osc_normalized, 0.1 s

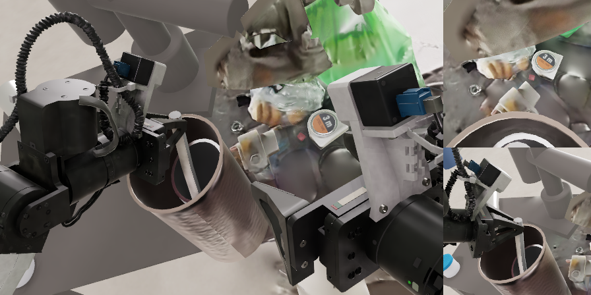R 180 -107 484, 61 74 -28, 65 -67 -37, 94. L 304 107 337, 71 -28 -64, -37 -93 0, 17. Camera 19 -172 846, 42 34 -84, 16 -94 -30

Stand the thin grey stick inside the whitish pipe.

[0.000, 0.000, 0.000, 0.000, 0.000, 0.000, -1.00, 0.002, -0.001, -0.046, 0.042, 0.100, 0.000, 0.67]
